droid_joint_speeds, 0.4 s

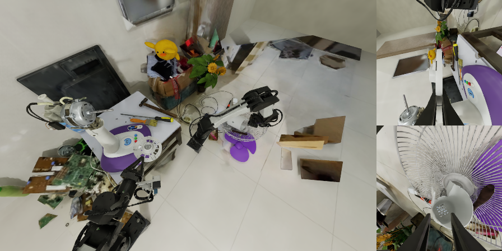R joints -129 149 90 -19 -27 40, -236 -725 -144, 23 -42 -87, -19 86 -47, 38. L joints -70 46 13 24 -2 100, 112 16 189, 37 -92 -16, 11 21 -97, 9. Camera -120 0 700, 29 -40 -87, -81 -58 0

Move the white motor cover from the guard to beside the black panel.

[0.00, 0.05, 0.02, 0.06, -0.08, 0.07, 0.59, 0.00, 0.00, 0.00, 0.00, 0.00, 0.00, 1.00]
